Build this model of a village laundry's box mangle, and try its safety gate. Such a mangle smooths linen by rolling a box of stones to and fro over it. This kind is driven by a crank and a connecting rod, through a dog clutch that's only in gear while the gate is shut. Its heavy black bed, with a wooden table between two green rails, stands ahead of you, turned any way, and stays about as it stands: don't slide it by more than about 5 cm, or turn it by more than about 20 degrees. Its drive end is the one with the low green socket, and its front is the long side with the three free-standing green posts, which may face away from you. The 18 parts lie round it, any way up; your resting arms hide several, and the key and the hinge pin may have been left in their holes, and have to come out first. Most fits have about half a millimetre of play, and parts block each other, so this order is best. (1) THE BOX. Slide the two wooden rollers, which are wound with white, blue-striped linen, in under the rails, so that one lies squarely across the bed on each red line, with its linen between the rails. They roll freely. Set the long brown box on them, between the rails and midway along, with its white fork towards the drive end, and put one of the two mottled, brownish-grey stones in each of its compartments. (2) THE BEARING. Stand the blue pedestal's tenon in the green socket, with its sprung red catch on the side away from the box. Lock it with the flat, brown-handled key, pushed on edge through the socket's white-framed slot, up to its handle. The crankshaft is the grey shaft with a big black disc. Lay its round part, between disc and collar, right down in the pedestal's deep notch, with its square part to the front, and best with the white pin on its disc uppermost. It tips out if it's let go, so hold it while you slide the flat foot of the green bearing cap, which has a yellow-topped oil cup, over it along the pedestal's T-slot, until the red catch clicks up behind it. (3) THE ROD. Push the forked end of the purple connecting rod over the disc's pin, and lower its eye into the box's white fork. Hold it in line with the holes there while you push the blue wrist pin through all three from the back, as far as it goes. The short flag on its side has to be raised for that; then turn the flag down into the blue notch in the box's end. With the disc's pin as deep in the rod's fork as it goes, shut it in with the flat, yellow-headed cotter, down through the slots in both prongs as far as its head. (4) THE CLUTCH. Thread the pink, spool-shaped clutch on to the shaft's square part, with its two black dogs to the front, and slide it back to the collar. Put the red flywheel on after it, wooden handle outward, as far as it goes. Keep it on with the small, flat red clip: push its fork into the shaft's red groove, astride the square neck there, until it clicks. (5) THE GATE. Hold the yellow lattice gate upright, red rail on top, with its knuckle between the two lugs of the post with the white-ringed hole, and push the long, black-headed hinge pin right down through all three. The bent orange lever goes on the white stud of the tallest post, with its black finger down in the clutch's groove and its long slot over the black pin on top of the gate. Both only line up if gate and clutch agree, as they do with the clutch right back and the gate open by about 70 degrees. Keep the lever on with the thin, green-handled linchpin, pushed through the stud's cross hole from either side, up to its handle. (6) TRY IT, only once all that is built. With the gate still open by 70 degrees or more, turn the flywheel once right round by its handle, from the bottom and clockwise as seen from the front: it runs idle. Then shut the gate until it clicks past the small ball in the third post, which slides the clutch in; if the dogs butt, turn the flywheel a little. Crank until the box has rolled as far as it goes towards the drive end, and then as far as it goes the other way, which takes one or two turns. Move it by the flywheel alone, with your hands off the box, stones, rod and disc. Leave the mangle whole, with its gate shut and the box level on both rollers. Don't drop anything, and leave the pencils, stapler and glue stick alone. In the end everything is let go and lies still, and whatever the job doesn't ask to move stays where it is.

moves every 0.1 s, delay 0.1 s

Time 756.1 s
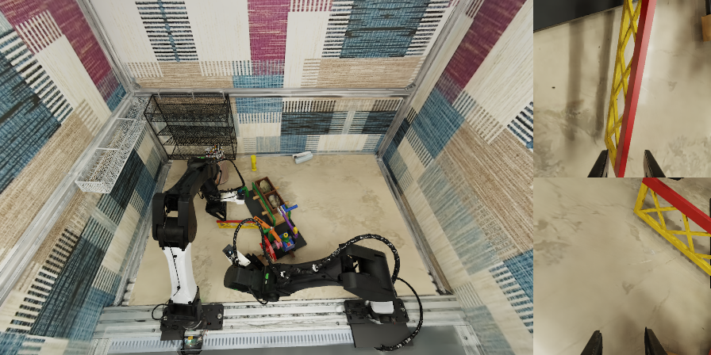C551 R476704321460568561568478570033 L457699359527591470513466407027

R505516505502486474500
R507516505501486474500
R508516505501486474500
R509516505500486475500
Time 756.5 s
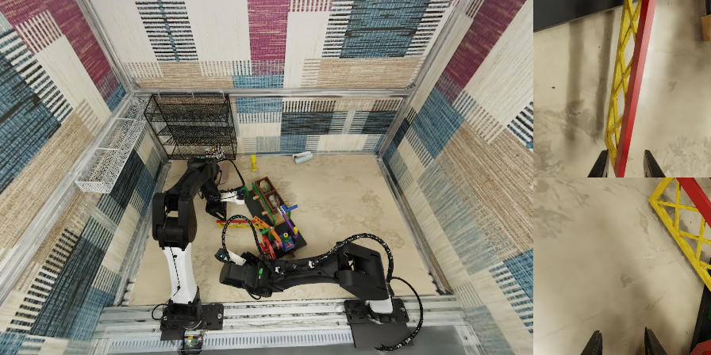C551 R476706322467576557551463578033 L457699359527591470513466407027

R510515504499485475500
R511515504499485475500
R511514503498485475500
R512514503498485475500
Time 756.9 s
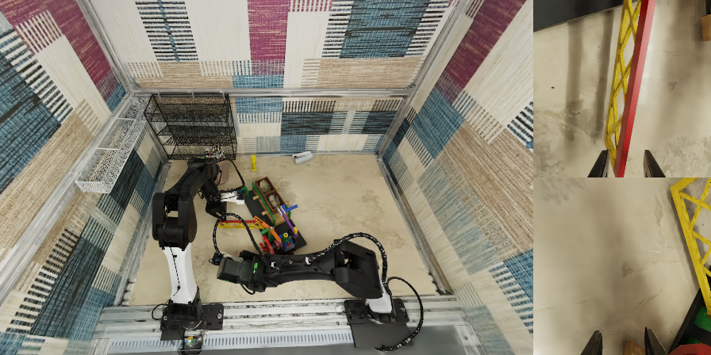C551 R478707322476582552529455584033 L457699359527591470513465407027

R514513502497484475500
R516512502496484475500
R517512502496484475500
R517511502495484475500
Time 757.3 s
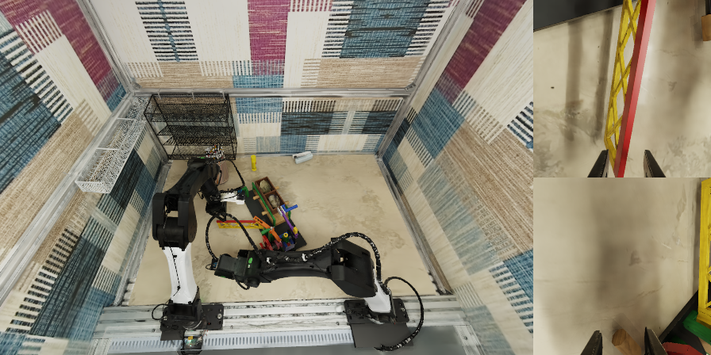C551 R480707323485587547505453588033 L457699359527591470513465407027

R518511501494484475500
R520510500493484475500
R521509500493484476500
R518509500494488481500
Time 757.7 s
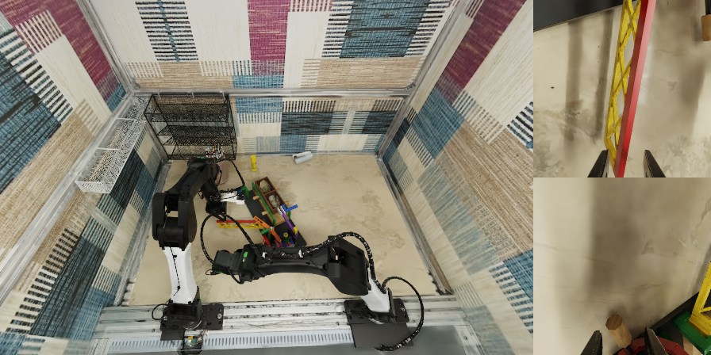C551 R483707322496591541481459589033 L457699359527591470513465407027

R517509500494490483500
R516509500494490484500
R515508500494490483500
R512508501495493487500
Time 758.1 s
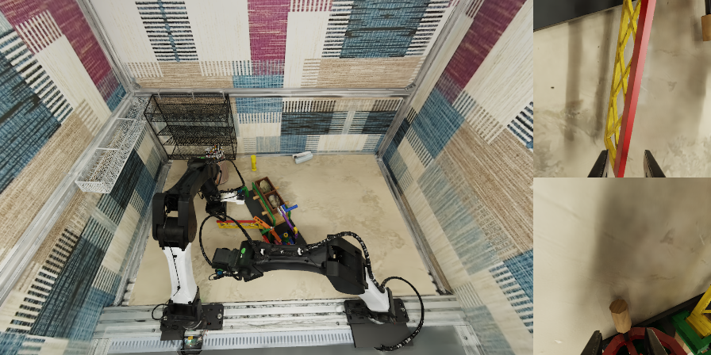C551 R486706322503593537466466588033 L457699359527591470513465407027

R510507502495494488500
R509505504495494488500
R507505504496496490500
R507507504497498492500
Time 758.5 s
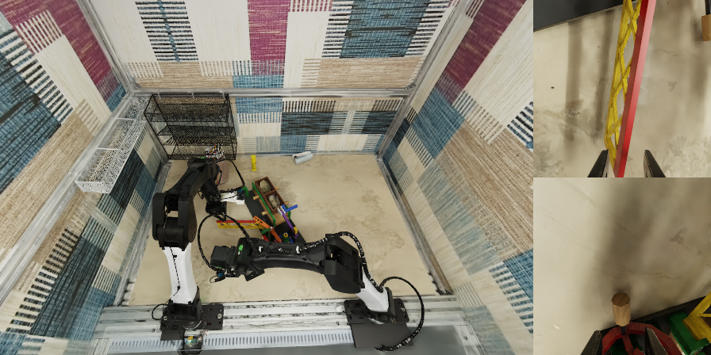C551 R486705322506594535458471586033 L457699359527591470513465407027

R508509502498499494500
R507510502498500495500
R506510502498501495500
R506510502498502495500
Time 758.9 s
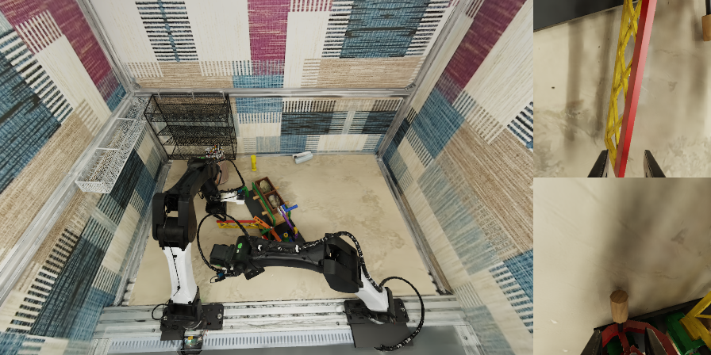C551 R486705322507594534456473586033 L457699359527591470513466407027

R505509502499502496500
R503505501
hold
hold
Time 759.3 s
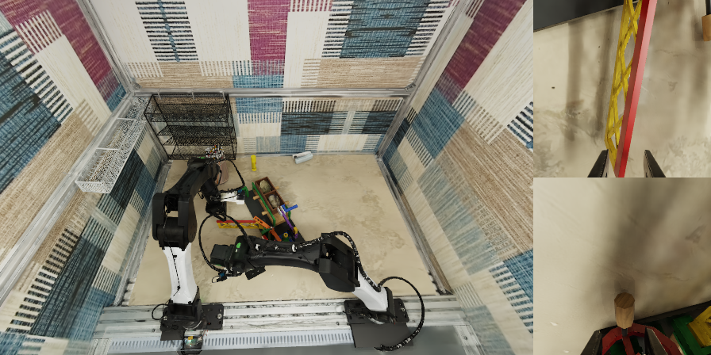C551 R488708323512594533456475586033 L457699359527591470513466407027

hold
hold
hold
hold
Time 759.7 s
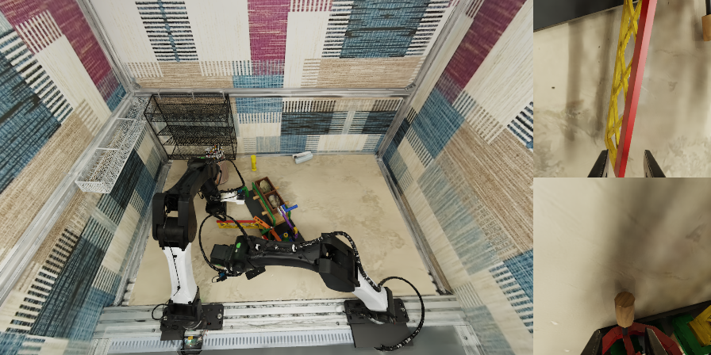C551 R488708323512594533456475586033 L457699359527591470513466407027

hold
R498506504500499501500 L503507500501500500500
R496512507501499502500 L506513501503500500500
R497517508 L507516498502500500500
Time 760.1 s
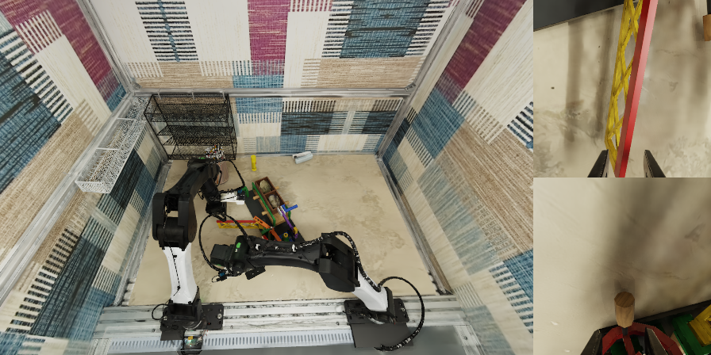C551 R488708323511594533457475587033 L457701359527591469513465407027

R501521508 L508513497
R503522507 L507505496503497499500
R503522506 L505499493503495499500
R503520505500498498500 L505492492504491499500
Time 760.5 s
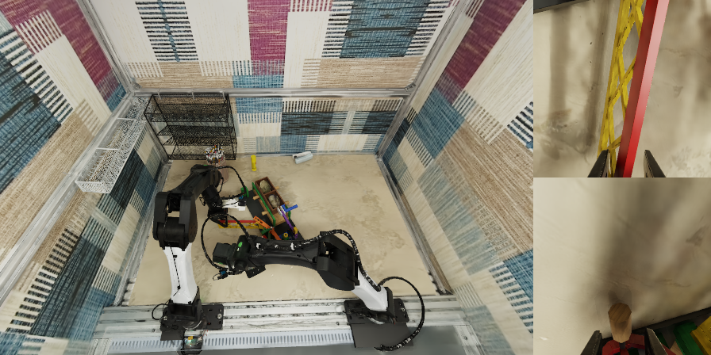C551 R488712325510594533458474587033 L457707355528590467515462409027

R503518504500498497500 L505487492506488499500
R503514502500498498500 L506486492506487499500
R503510501 L506487493506488499500
R503507501 L505489498505491499500
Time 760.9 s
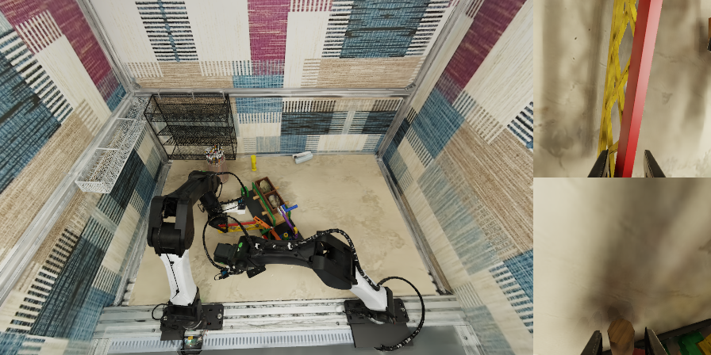C551 R488715326511594533458474587033 L458707350531591471525462411027

R503505501 L505490499505492499500
R503505501 L504491500505493499500
R502503501 L504491499504494499500
R501501501 L504489498504496499500
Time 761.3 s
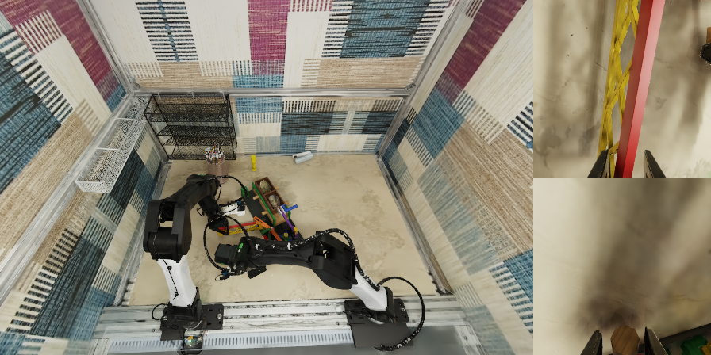C551 R489717326511594533456475586033 L459707348532591473531462413027

L504489498504497499500
L504489496504497499500
L504490498504498499500
L504490501505499499500
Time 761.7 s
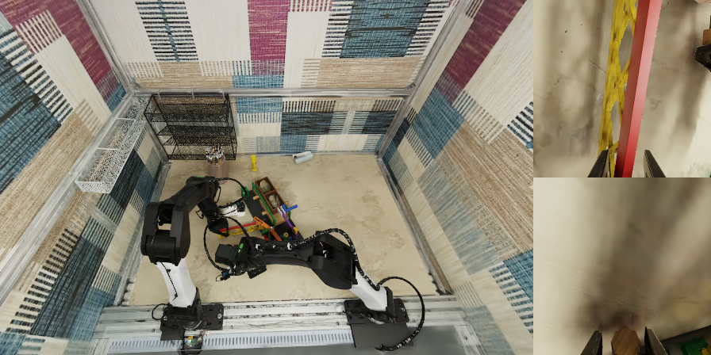C551 R489717326511594533456475586033 L459706346533590473534462414027

L504490503505500499500
L503490503505500500500
L503490503505500500500
L503490503504500499500
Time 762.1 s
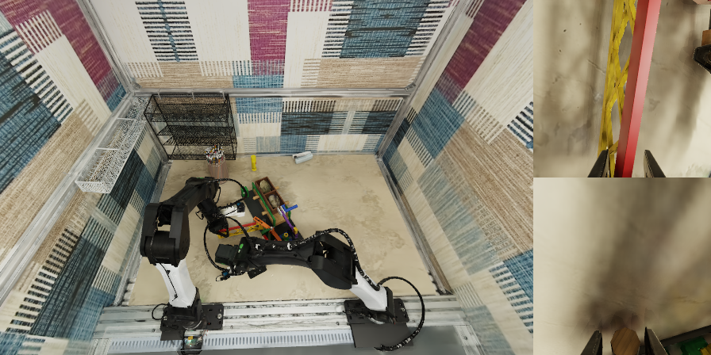C551 R489717326511594533456475586033 L459706346534591474535462414027

L502492503504500499500
L502496502
L502498501
hold
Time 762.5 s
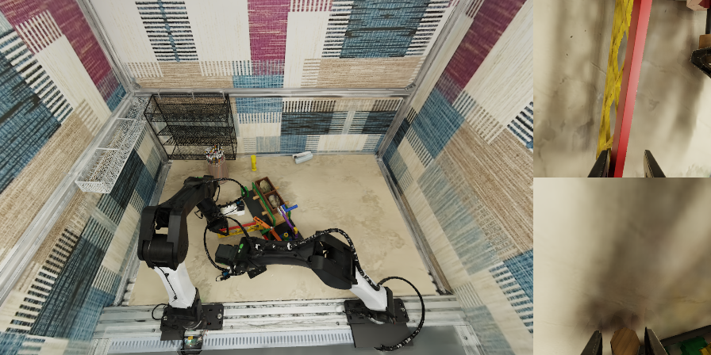C551 R489717326511594533456475586033 L459704346534591477535465413027

hold
hold
hold
R500500500500500500495
R500500500500500500495
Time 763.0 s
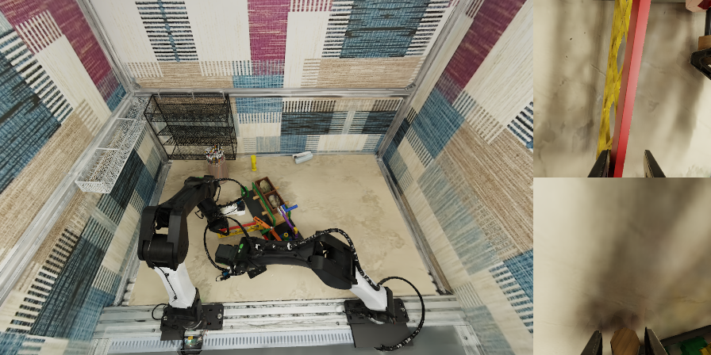C551 R489717326511594533456475586032 L460704346534591477535465413027

R500500500500500500494
R500500500500500500494
R500500500500500500494
R500500500500500500494
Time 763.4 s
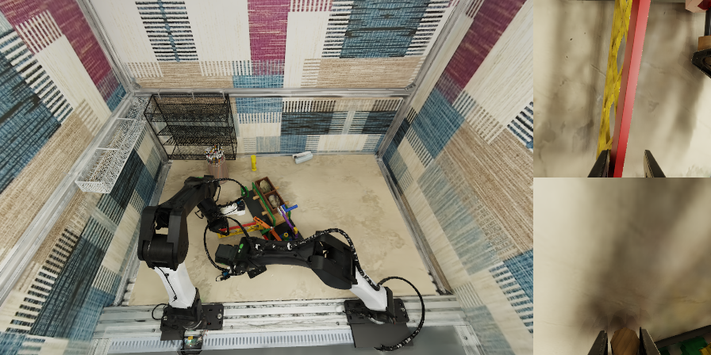C551 R489717326511594533456475586023 L460704347534591477535465413027

R500500500500500500494
R500500500500500500494
R500500500500500500494
R500500500500500500495
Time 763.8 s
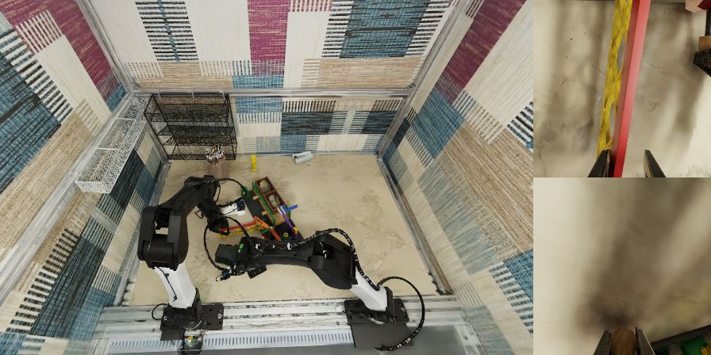C551 R489717326511594533456475586019 L460704347534591477535465413027

R500500500500500500495
R500500500500500500507
hold
hold
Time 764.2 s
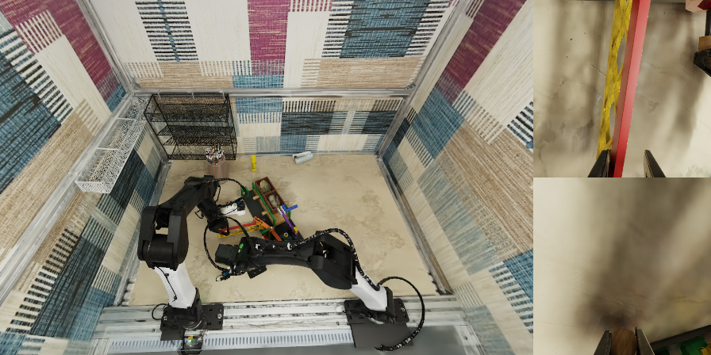C551 R489717326511594533456475586019 L460704347534591477535465413027

hold
R500499503499500499500
R499498506
R497496512
R495495517499500498500
R495492518499499497500
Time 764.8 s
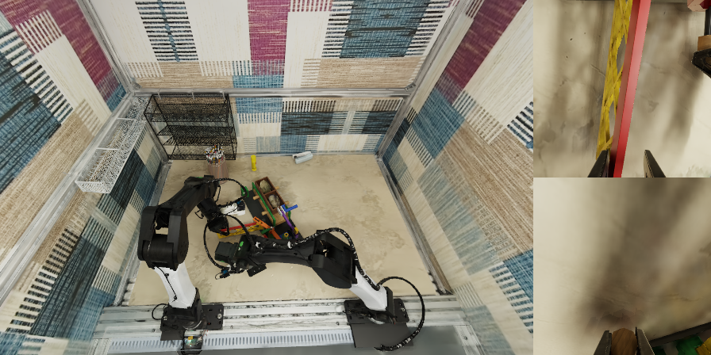C551 R487716329510594533457474587019 L460704347534591477535465413027

R497490517499499495500
R499487512499499495500
R501486509498499494500
R503485505498499494500
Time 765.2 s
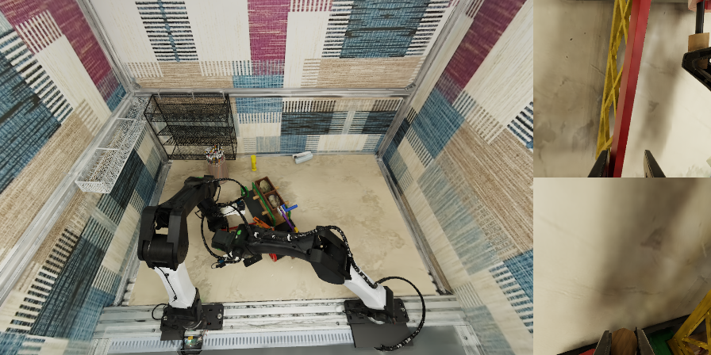C551 R484710335509594533458473587019 L460704347534591477535465413027

R504484503498499494500
R504484497498499495500
R504484494498499496500
R504485491499499497500
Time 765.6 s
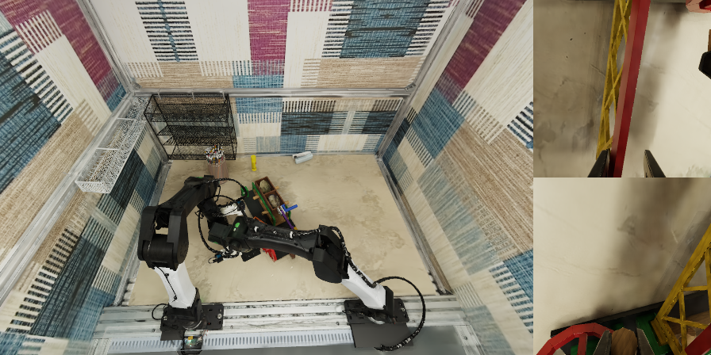C551 R484703336510594533457474587019 L460704347534591477535465413027

R505485490
R506483488
R507480485500501499500
R508480481
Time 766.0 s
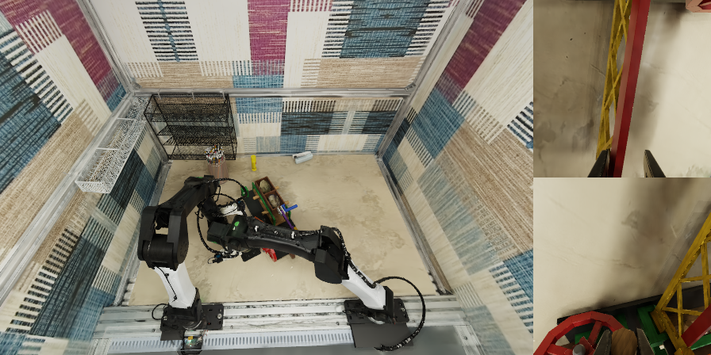C551 R484701334511594532456475586019 L460704347534591477535465413027

R509480478500501501500
R510483474
R510488473499501502500
R510495474
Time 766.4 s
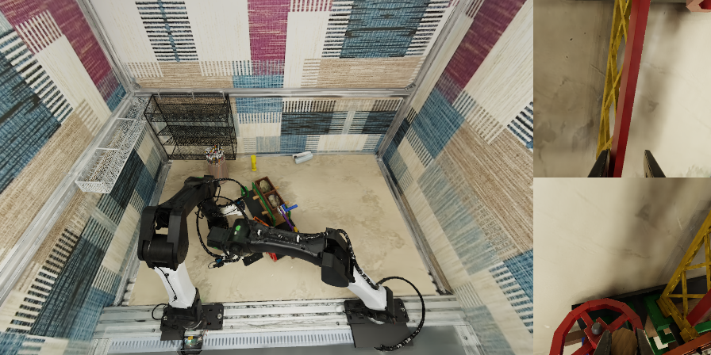C551 R487696328511594533456475586019 L460704347534591477535465413027

R508500476500502503500
R506505478500502503500
R505509481500502503500
R503512484500502504500
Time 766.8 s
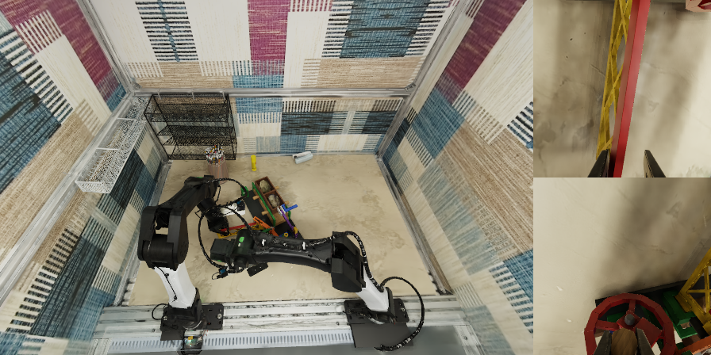C551 R491698321512594533455475586019 L460704347534591477535465413027

R501514487500501504500
R499515491500501505500
R497514494500501505500
R496514499500501505500
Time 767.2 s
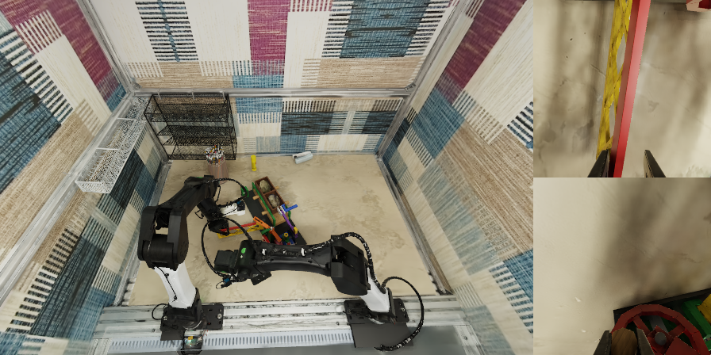C551 R493706317512594532455476586019 L460704347534591477535465413027

R496514502501501504500
R495515506500501503500
R493516507
R492517511
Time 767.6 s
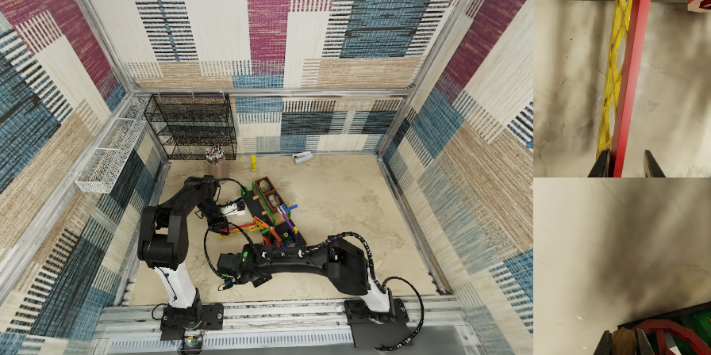C551 R493710318510594533456475586019 L460704347534591477535465413027

R492521513500500500500
R492521517
R492518519500499498500
R493511516
